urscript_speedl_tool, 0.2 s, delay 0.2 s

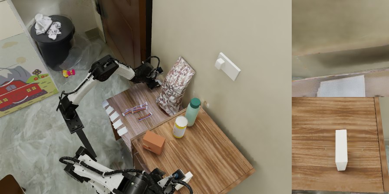R 94 884 179, 59 70 40, 55 0 -83, 94. L 78 1269 941, 65 70 29, 41 1 -91, 70. Camera 1285, 0 84 54, 100 0 0

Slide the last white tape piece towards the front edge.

speedl(in_tool([0.000, 0.000, 0.000, 0.00, 0.00, 0.00]), a=5) # right
rq_move(0) # right
speedl(in_tool([0.000, 0.001, -0.002, 0.02, 0.01, -0.02]), a=5) # left
rq_move(64) # left
